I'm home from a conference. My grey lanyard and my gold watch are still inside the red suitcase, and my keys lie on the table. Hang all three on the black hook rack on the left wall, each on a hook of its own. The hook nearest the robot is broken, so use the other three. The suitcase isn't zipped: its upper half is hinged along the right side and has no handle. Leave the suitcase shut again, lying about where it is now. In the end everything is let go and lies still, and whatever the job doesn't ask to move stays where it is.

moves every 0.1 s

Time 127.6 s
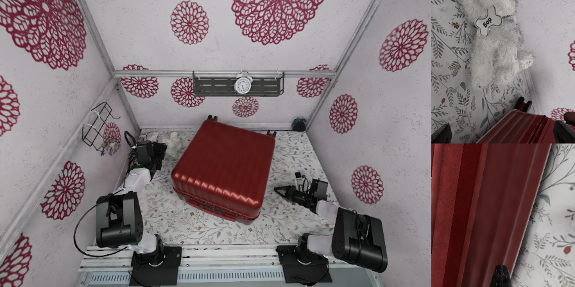C550 R574701350424538553548587506000 L436683391511557582529420552092

L561477502519552474500
L560481498519552475500
L557478491521551476500
L554474486524550477500
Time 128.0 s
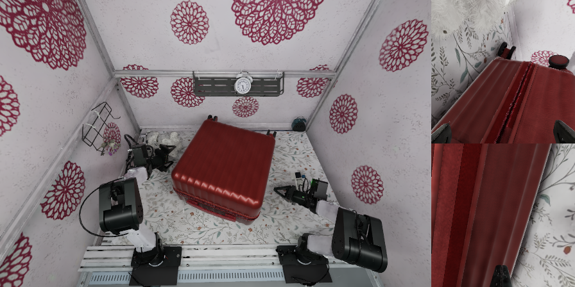C550 R574701350424538553548587506000 L450687390560541568520409537092

L547472486524541482500
L540472488524533486500
L527470493523522493500
L517472497520514497500
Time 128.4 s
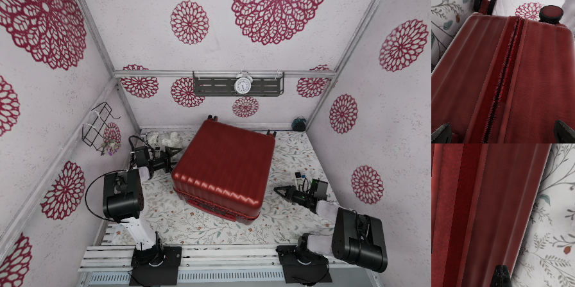C550 R574701350424538553548587506000 L459686387582523552512404524092

L512476498516509500500
L509480500513506501500
L508483500511505502500
L507484501511504502500
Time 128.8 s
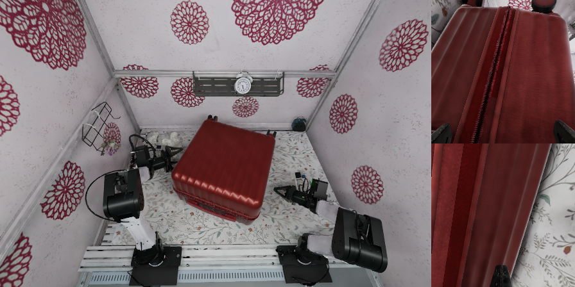C550 R574701350424538553548587506000 L460684386584519550511403520092

L505485502510503502500
L502487502509502502500
L500489502506500502500
L500491502504500501500
